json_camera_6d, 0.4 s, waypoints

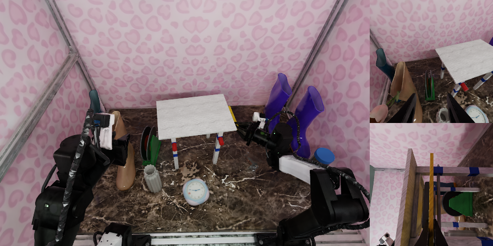R 211 8 823, -81 -44 38, 2 63 77, 5. L -195 40 590, 19 -49 85, 98 14 -14, 44. Camera 892, -2 -64 -77
{"right": {"position": [0.211, 0.008, 0.823], "rotation": [0.583, -0.637, 0.504, 0.023, 0.633, 0.774], "gripper": 0.005}, "left": {"position": [-0.195, 0.040, 0.590], "rotation": [0.050, -0.859, -0.510, 0.981, 0.139, -0.138], "gripper": 0.044}}

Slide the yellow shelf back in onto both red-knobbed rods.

{"right": {"position": [0.218, 0.001, 0.827], "rotation": [0.605, -0.625, 0.493, 0.023, 0.633, 0.774], "gripper": 0.000}, "left": {"position": [-0.195, 0.040, 0.590], "rotation": [0.050, -0.859, -0.510, 0.981, 0.139, -0.138], "gripper": 0.044}}
